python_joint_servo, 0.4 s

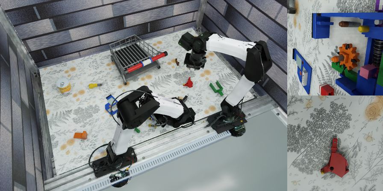R joints 22 84 69 -65 15 60, 281 -240 133, 23 -18 -96, -64 -77 -1, 24. L joints -87 106 62 -64 -51 -34, 147 57 66, 77 24 -59, -50 -35 -79, 16. Camera -344 303 955, 55 -22 -81, -38 -92 0
right.servo_j([0.381, 1.471, 1.200, -1.138, 0.263, 1.054])
right.gripper.move(0.024)
left.servo_j([-1.515, 1.857, 1.083, -1.113, -0.897, -0.585])
left.gripper.move(0.016)

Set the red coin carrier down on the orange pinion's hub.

right.servo_j([0.350, 1.528, 1.218, -1.137, 0.246, 1.105])
right.gripper.move(0.025)
left.servo_j([-1.517, 1.860, 1.084, -1.125, -0.893, -0.584])
left.gripper.move(0.017)
